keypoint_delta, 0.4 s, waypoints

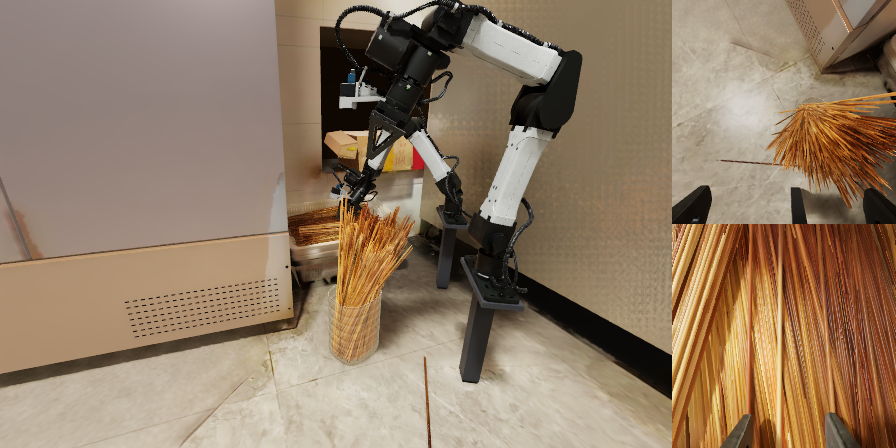R 21 443 1258, -62 73 -29, -38 4 92, 44. L 76 76 630, -45 89 8, 18 0 98, 94. Camera 681, 0 35 94, 100 0 0

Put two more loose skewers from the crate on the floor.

R497495509498497497492493510 L500500500
